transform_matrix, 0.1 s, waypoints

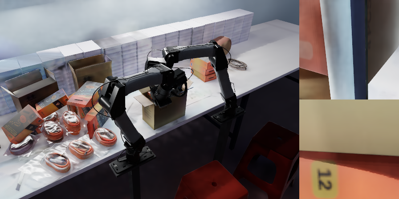R 171 67 167, 11 18 -98, 4 -98 -18, 50. L 102 120 191, 52 -10 -85, -85 2 -53, 13. Camera -685 662 884, 69 -44 -58, -54 -84 0
right matrix: 0.993 0.042 0.110 0.171 0.022 -0.984 0.179 0.067 0.116 -0.175 -0.978 0.167; gripper: 0.050
left matrix: -0.069 -0.850 0.523 0.102 -0.995 0.019 -0.099 0.120 0.074 -0.527 -0.847 0.191; gripper: 0.013

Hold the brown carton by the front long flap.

right matrix: 0.994 0.039 0.106 0.170 0.022 -0.988 0.156 0.066 0.111 -0.152 -0.982 0.156; gripper: 0.038
left matrix: -0.053 -0.839 0.541 0.105 -0.993 -0.011 -0.115 0.118 0.103 -0.544 -0.833 0.198
